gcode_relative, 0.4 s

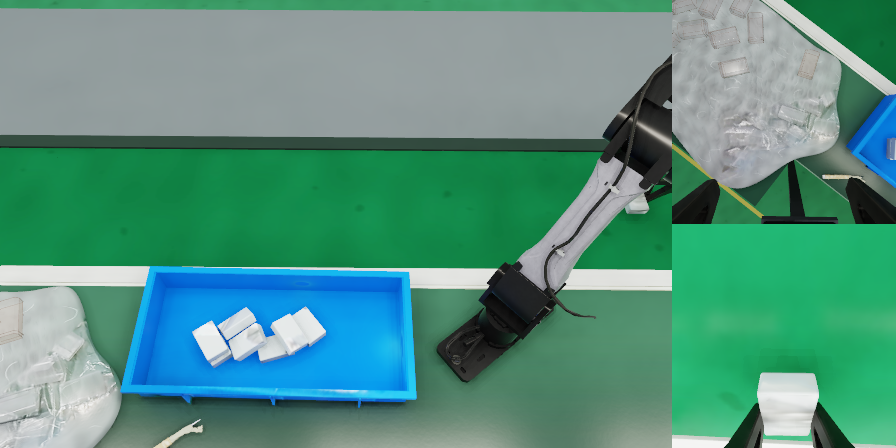R 21 -674 37, -9 10 -99, -59 -81 -3, 34. L 275 354 295, 44 0 -90, 1 -100 0, 92. Camera -88 72 800, 42 -32 -85, -60 -80 0

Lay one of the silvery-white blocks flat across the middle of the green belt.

T1 G91 G1 X0.1 Y2.6 Z-7.6 A0.7 B0.2 C0.1 S23.5
